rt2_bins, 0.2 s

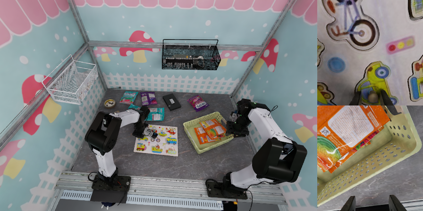R 261 -354 144, -2 0 -100, -17 -98 1, 43. L 285 177 19, -2 -8 -100, -94 34 0, 24. Camera -117 55 833, 64 3 -77, 6 -100 1

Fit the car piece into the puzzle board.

0 128 128 128 128 128 128 135 128 128 130 128 128 128 188
